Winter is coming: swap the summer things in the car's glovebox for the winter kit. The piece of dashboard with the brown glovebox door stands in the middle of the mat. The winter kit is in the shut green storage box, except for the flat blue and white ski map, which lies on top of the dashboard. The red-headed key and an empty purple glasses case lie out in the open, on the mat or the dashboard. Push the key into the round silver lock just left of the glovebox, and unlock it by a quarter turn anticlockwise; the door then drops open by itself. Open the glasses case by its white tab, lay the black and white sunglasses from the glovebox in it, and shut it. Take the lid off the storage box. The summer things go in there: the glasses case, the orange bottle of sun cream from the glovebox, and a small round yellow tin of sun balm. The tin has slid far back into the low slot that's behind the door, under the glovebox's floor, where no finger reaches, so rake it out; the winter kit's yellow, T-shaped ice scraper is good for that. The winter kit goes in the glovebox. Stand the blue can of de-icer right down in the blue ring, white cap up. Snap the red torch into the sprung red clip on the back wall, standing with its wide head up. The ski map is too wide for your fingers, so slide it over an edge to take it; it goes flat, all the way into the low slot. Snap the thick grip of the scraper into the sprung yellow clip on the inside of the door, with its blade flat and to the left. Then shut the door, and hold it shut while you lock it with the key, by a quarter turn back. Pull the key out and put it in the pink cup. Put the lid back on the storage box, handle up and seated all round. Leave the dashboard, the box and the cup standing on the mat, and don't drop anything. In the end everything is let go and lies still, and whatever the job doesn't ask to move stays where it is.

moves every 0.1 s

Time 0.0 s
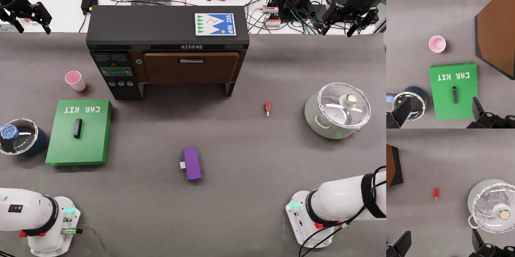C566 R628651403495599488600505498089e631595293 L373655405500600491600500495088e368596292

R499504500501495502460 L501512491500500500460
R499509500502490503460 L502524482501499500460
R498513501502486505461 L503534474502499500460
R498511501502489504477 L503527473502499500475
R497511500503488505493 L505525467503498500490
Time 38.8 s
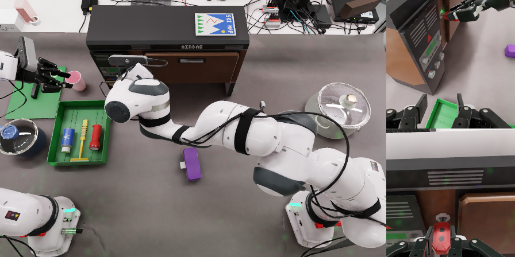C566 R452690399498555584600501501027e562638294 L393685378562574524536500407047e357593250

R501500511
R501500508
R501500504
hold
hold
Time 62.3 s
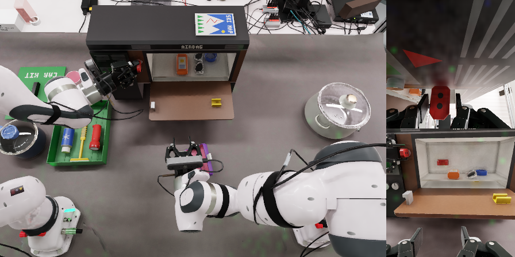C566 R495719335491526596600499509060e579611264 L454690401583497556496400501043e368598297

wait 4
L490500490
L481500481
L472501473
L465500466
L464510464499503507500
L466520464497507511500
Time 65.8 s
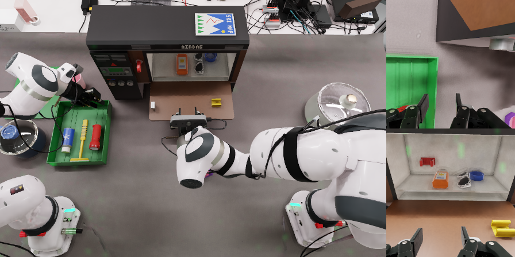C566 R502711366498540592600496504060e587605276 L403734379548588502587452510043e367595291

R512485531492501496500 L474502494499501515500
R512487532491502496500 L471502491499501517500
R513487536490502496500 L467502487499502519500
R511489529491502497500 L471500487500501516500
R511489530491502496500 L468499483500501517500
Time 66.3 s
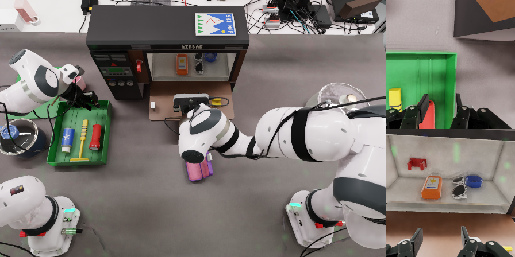C566 R505708380501547588600493502060e589604282 L396737377534594498594466507043e367595291

R512489531490503496500 L465499478501501519500
R512489534490503496500 L462498475501501520500
R509490529491502497500 L467496478502500518500
R507492527492501497500 L468495478503500516500
R506495522493501497500 L470495479504500515500
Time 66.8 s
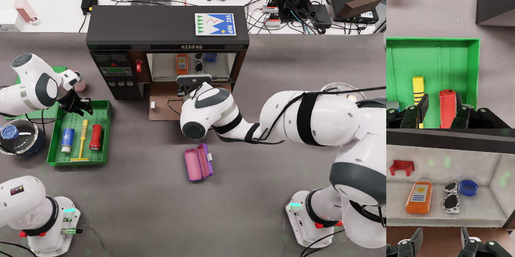C566 R510705393505555583599490500060e591604286 L388739370519598496598481504043e369594286

R504496519494501497500 L471495480504500514500
R502498517495501497500 L474495481503499513500
R500499514495500497500 L477494484503499512500
R499500512496500497500 L479493487503499511500
R499500510496500498500 L481493490504499510500
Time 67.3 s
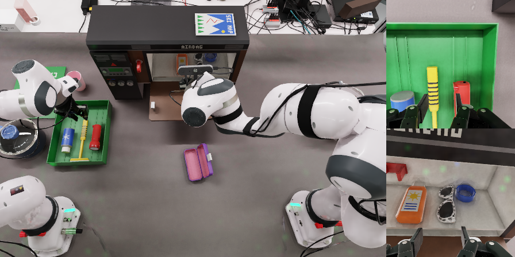C566 R512704399508558581599487500060e591605288 L382740365510599496599490502043e371593282

R499499509496500498500 L483493491504499509500
R499499509496500498500 L483493491504499509500
R499499509496500498500 L483493490503499509500
R499499507496500499500 L485492492503499509500
R498500504497500499500 L487492495503499507500
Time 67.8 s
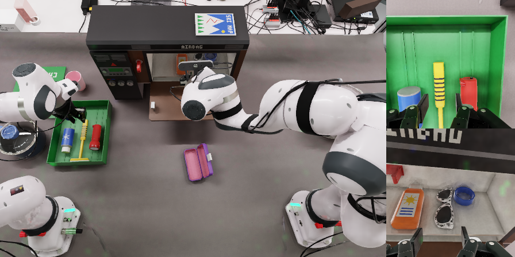C566 R513704402509559580599486499060e590605290 L380741362506600496600494502043e372593280

R497500502 L489492497504499506500
R497500500 L490492498504499506500
R497500499 L490492498503499506500
R497500499 L490492498503499506500
R497500500 L492492498503499505500
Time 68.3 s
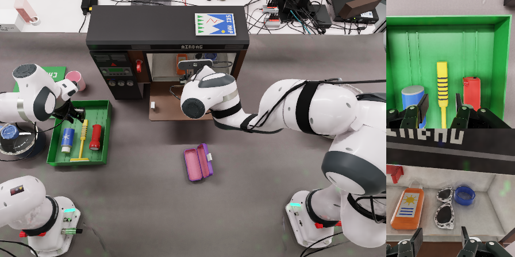C566 R513704403509561579599486500060e590606290 L378740362503600498600497502043e373592278

R498500500 L494494498502499503500
L497496498
hold
hold
L502502501
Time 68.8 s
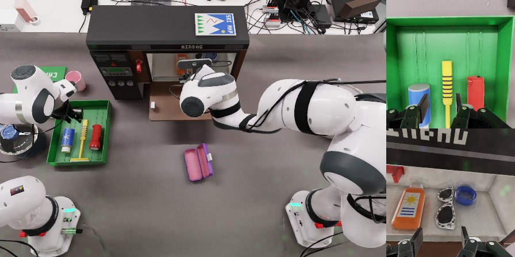C566 R512704403509561579599486500060e590606290 L377738361500600500600500503043e375592275

L502502501
L501502501
L501502501
L501502501
L501502501
L501502501
L501502501
L501502501
L501502501
L501502502
L501502502
L501501502
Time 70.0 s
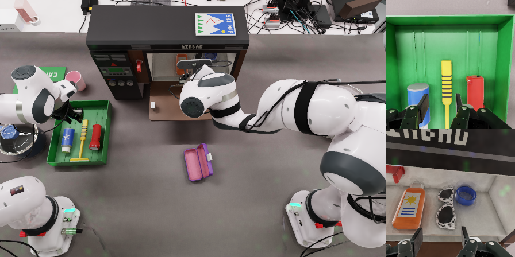C566 R512704403509561579599486500060e589606290 L377739361500600499600500503043e375592275

L501500503
L500500502
hold
hold
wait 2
R499504508 L500510502501500501492
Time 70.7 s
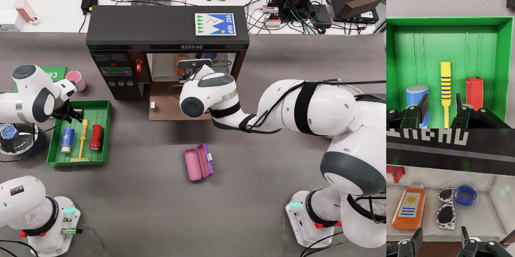C566 R512704403509561579599485500060e589606290 L377739362501600499600499503043e374592277

R497508516499501500500 L501520505501500501492
R497512522 L502530508501500500493
R496514528498500500500 L503537509
R495515529 L505538509
R495515528 L505535509500498497500
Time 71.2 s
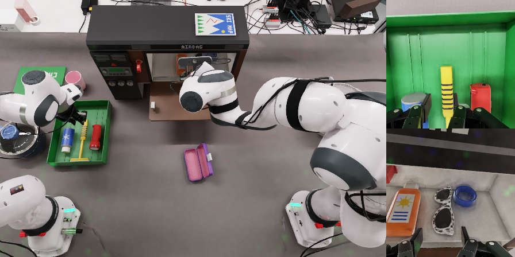C566 R513707407511562577599485498060e587609292 L377747363498600500600502501035e369594286

R495514526 L505529508500498497500
R495514523 L504523506500498498500
R494510518 L504514505
R494508516 L504511504
R494507515 L505509504
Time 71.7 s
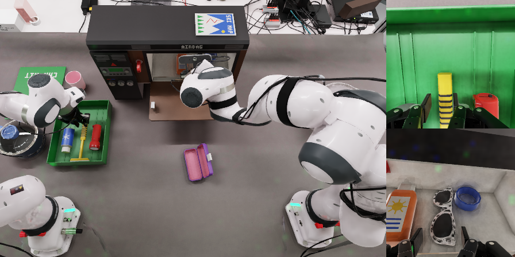C566 R514712414511562577599485498060e583612296 L377756364499600498600501502035e362598298

R495506514 L505509503
R495505512 L505506502
R497506511 L506507502
R498506510 L505507502
R499507510 L505508503
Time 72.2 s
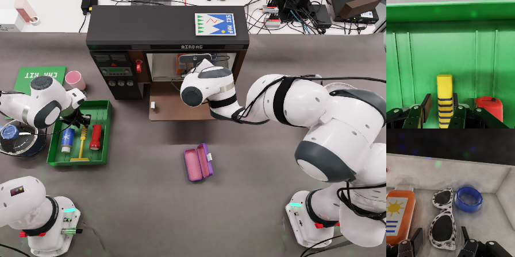C566 R514713416511562577599485498060e582614297 L377759364499600498600501502035e361600300

R499507510 L505508503
R498505509 L506506503
R497503508 L506503503
R496503507 L506501503
R496503506 L505499502
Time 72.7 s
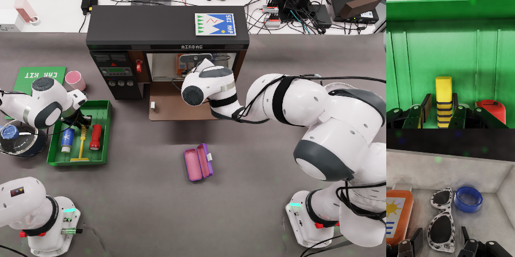C566 R515714417511563577599485498060e582614298 L377761364499600498600501502035e360601303

R497503506 L505499502
R498503504 L505499502
R499502502 L504499501
R499502501 L503499500
R499502500
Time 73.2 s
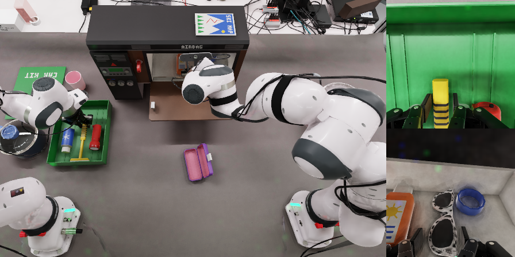C566 R514714418510563577599486499060e582615298 L378761365500600499600500502035e360601303

R499502500
R500502499 L499500498
R500502499 L499500498
R500502499 L499500498
R500502499 L500500498
R500502499
R500502499
R500503499
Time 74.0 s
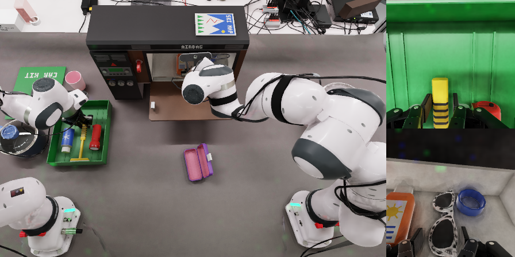C566 R514714418510562577599485499060e582615298 L378761365500600499600500503035e360601303

R500503499
R500503499
R500503499500500500464 L499499500501500500468
R500503499500501500464 L499499500501500500468
R501503499500501500465 L499499500500500500470
R504503500500502500481 L499499499500500500481
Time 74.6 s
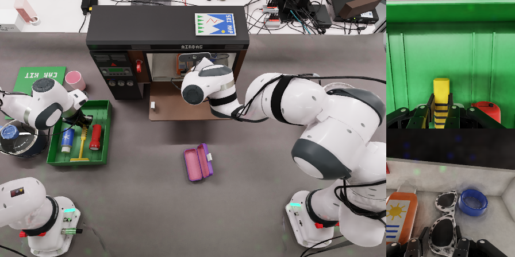C566 R513714418509562578599486500043e582615298 L378761365500600500600500503022e360601303

R504503500500501500481 L499499499500500500481
R504503500500501500481 L499499499500500500481
R504503500
R504503500
R504503500
R504503500
R504503500
R504503500
R504503500
R504503500
R504503500
R504503500
R504503500
R504503500
R504503500
R504503500
R504503500
R504503500
R504503500
R504503500
R504503500
R504503500
R505494496 L500483504
R505485493 L500466508
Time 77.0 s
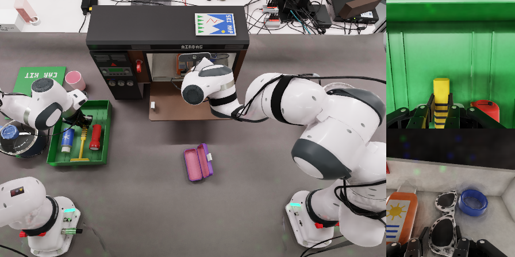C566 R513714418509562578599486500043e582615298 L378761364501600500600499503022e360601303

R505482478 L498455509
R505479464 L495449510
R506477457 L494454508501500503490
R509476447 L504457505501504503490
R511475443501503501490 L514460502502507502490
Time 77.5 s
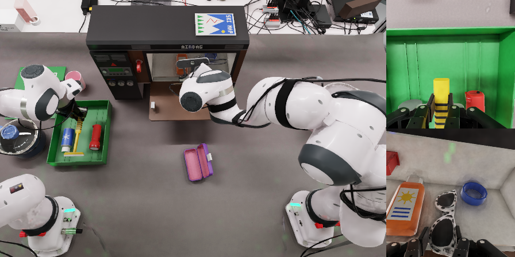C566 R511713409509563577599484502043e584612295 L379745367501600499600499501022e368594287

R513475445501503502490 L521463500502508501490
R513475446501503502490 L530466497502511500490
R513476447501503502490 L536469495502514500490
R513476448501502503490 L541470493502516500490
R512478458501502503490 L534476495502512500490
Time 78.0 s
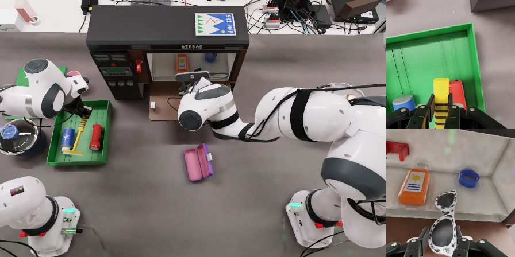C566 R511711392509563577599484501043e589606288 L390734365501600501599499485022e377592275

R511477457500502503490 L534476495501512499490
R510476455500502504490 L536474496500513499490
R508475451500502504490 L540472496499515499490
R509477457500502504490 L536474499500512499490
R509478455499502504490 L539472501499513498490
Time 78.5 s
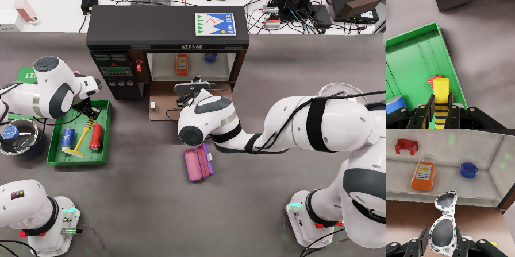C566 R509708378507564577599486503043e594602283 L401728361501600500595499469022e380592267

R510480453498502504490 L541470501498514497490
R510481449497503504490 L546468501497515497490
R511483456497503504490 L539472503498512497490
R512485454496503503490 L541472503498513497490
R512487452495503503490 L543471502497514496490
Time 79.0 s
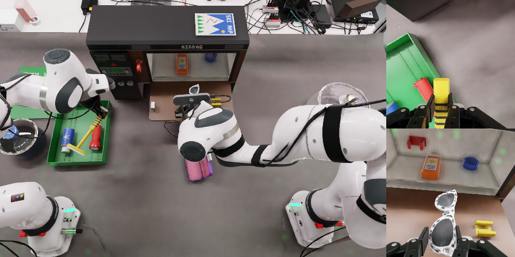C566 R507705365504565576599488505043e599599279 L413720359502600497588497452022e381592263

R512489447494503503490 L547469502496515496490
R512488455495503503490 L540473503497512497490
R513491454494503503490 L542473504496512496490
R514494453492503503490 L544474505495513496490
R514497449491503503490 L549473506494515496490
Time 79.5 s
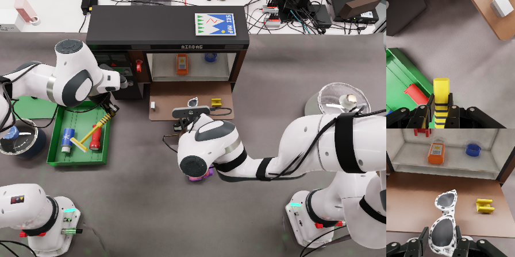C566 R506707350502570571599490507043e603597277 L426711357502600493578494438022e381592263

R514495457492502502490 L543478507495512496490
R514499457491502502490 L546481510494512495490
R514503456489501501490 L547483511493514495490
R514508452487500501490 L551482513492515495490
R512505460489500501490 L543486514493512496490
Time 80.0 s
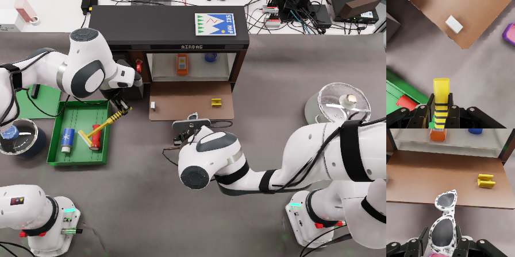C566 R506711336501577564599492508043e604596275 L441703356504599488567488426022e381592267

R512509462488499501490 L544487517494513497490
R511514462486498501490 L546488518494514497490
R511519460484497501490 L551487519494515497490
R511514466487498501490 L543490518495512497490
R510518469486498500490 L544492520495512497490
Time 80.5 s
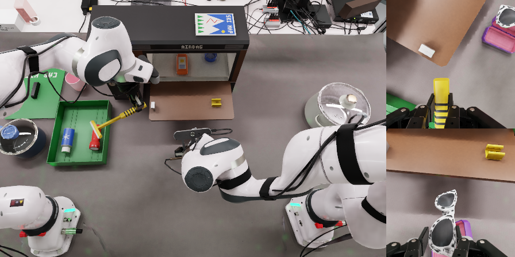C566 R507720325499586552599494512043e604596275 L455698357504598483553483417022e381593279

R509523469485498500490 L545495522496512497490
R507529469483498500490 L550495524496514497490
R506524476486498500490 L543497522496511497490
R505528480486498500490 L545500524497511497490
R504531481486498501490 L546504527498511498490
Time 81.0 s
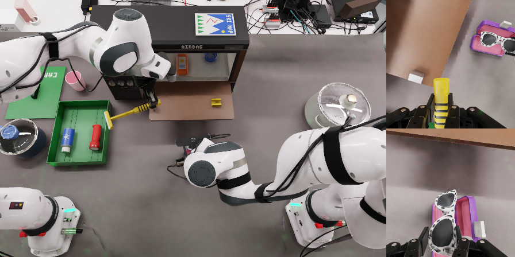C566 R507731316497593536598497517043e601598275 L469696359504598481538481409022e382597292

R504535480484498501490 L550505528499512498490
R504528483487499500490 L542506525498509498490
R504515488492499500490 L543510527499508499490
R503503492495500500490e503499505 L543514531501508499490
R502495493497501501490e508497504 L547516533503509500490
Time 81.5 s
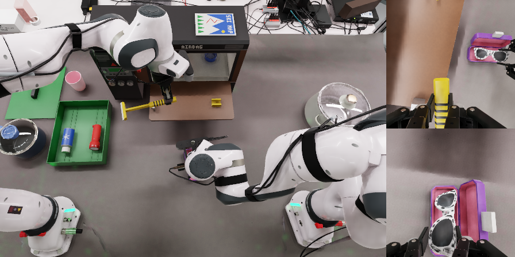C566 R508742313497597525598498520043e596600277 L484696363504599483523483404022e386604304

R502492495 L539516530502507500490
R502491497 L540521530503507501490
R502490497 L540524533504507501490
R502490496 L543527535506508502490
R502491497 L536525531504506502490
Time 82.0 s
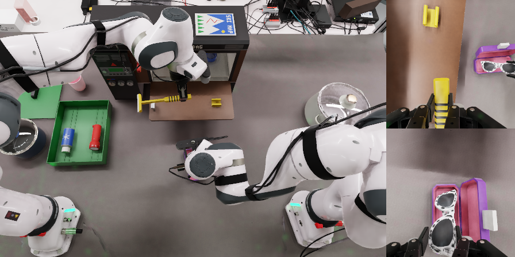C566 R507741312496597524598499519043e596600278 L498698368504599489511489401022e395612312

R503493497 L536530531505505502490
R505496498 L536534533507505503490
R507499498 L538538536508506503490
R506501499 L530534530506504503490
R504501500 L523540525504502502490
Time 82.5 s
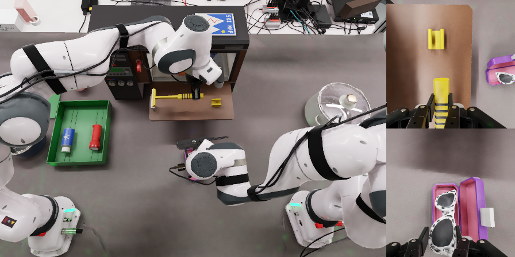C566 R508739312496597524598500518043e598599277 L509704373502600497503497400022e404621316

L514543523503500502490
L509544523503500502490
L507539522503500502490
L507536519503499502490
L506534517503499502490
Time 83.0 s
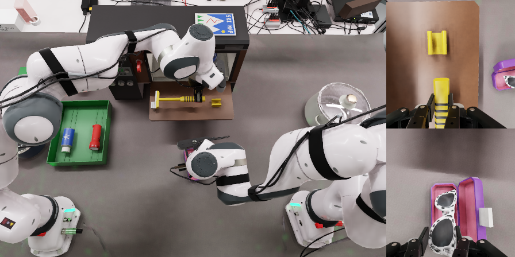C566 R508739312496597524598499519043e598599277 L512713375501600497501497400022e407626319

L506532516503498501490
L505531516503498501490
L504530516502498501490
L502530515502498502490
L502530514503498502490
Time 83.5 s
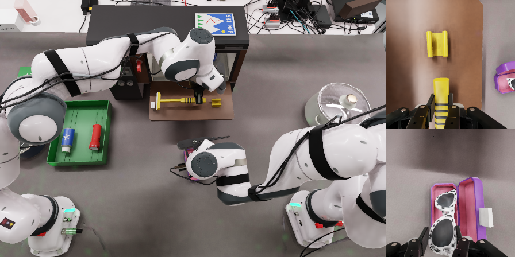C566 R508739312496597524598499519043e598599277 L513717375502600497501497400022e408627319

L503530514503498502490
L503528514503498502490
L502525513503498502490
L502523513503498502490
L502522513503498502490
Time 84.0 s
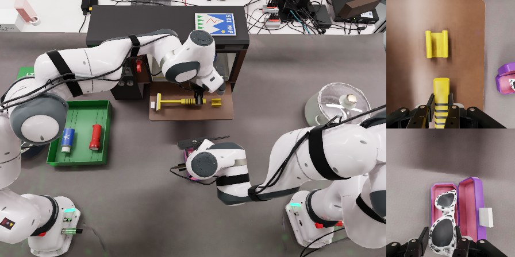C566 R508739312496597524598499519043e598599277 L513719375501600497500497400022e408628320

L502521513503498502490
L502521513503498502490
L503519511502498501490
L504514508
L504506505
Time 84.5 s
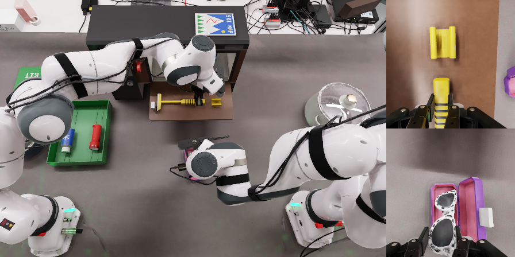C566 R508739312496597524598499519043e598599277 L513724378500600500501500400022e410631321

L502500503
L501497501
L499498500
L498498499
L498499499
L497499499
L497499499
L497499499
L497499499
L498499499
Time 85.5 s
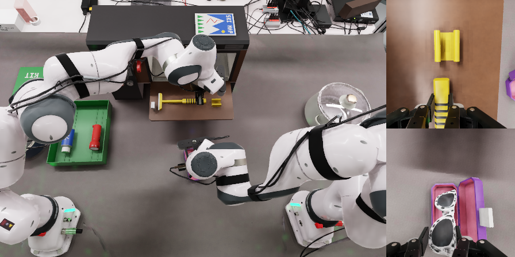C566 R508739312496597524598499519043e598599277 L514724379500600500502500400022e411632321

L498499499
L499499499
L499499499
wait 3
L499499499500500500540
L499499499500500500540
L499499499500500500540
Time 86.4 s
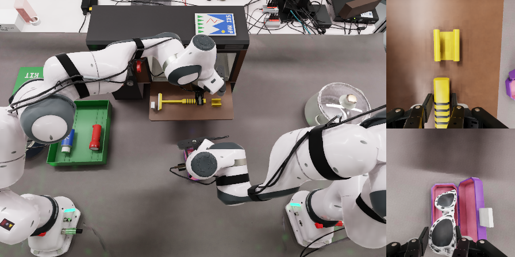C566 R508739312496597524598499519042e598599277 L514724379500600500502500400032e411632321

L499499499500500500533
L499499499500500500521
L499499499500500500508
hold
hold
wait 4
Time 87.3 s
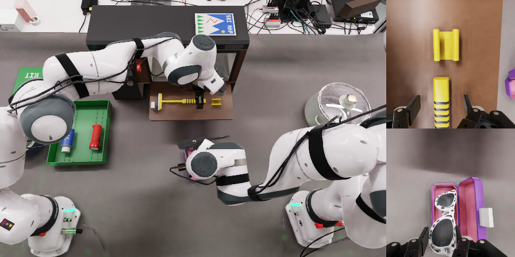C566 R508739312496597524598499519042e598599277 L513724379500600500502500400066e410632321

hold
L499485500
L500470500
L500464500
L500469501502492496500
